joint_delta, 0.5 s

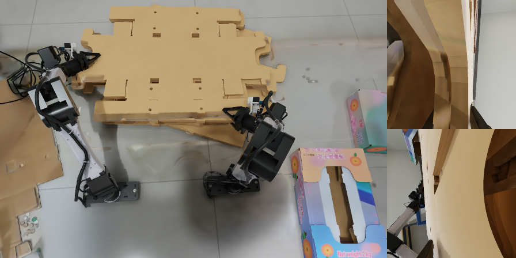R joints -36 85 30 -24 -68 12, 265 -225 94, 60 71 -36, -22 -28 -93, 37. L joints 23 139 98 -9 69 -39, 550 292 86, 58 -77 -27, 11 -26 96, 32. Camera -146 -32 1007, 36 -6 -93, -7 -100 4

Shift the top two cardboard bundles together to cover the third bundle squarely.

R501501494490521504490 L493505501515490529489
